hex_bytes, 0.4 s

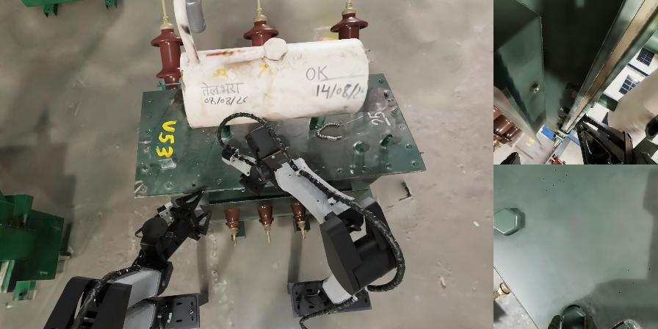R -13 789 280, -40 91 15, 50 8 86, 16. L -134 785 205, 52 35 78, -21 -83 52, 76. Camera 803, -1 92 38, 100 1 0

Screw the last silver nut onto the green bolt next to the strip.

8497F17828017F9801DAD8008008008008008002F8
